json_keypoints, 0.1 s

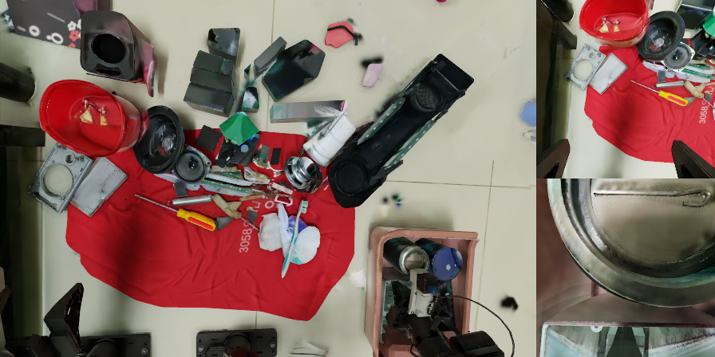R 165 -533 54, 45 2 -90, 1 -100 -2, 0. L 280 102 296, 46 0 -89, 0 -100 0, 92. Camera 464 -167 693, -7 -9 -99, 1 -100 9
{"right": {"points": [111.2, -535.7, 161.7, 164.5, -522.8, 54.5, 164.7, -542.8, 54.1]}, "left": {"points": [224.7, 101.8, 402.7, 280.2, 46.4, 296.1, 280.0, 158.2, 296.5]}}

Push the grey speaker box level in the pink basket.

{"right": {"points": [124.2, -536.6, 153.5, 181.3, -522.9, 48.4, 181.4, -542.9, 47.7]}, "left": {"points": [224.8, 101.8, 402.9, 280.3, 46.1, 296.3, 280.1, 158.3, 296.6]}}
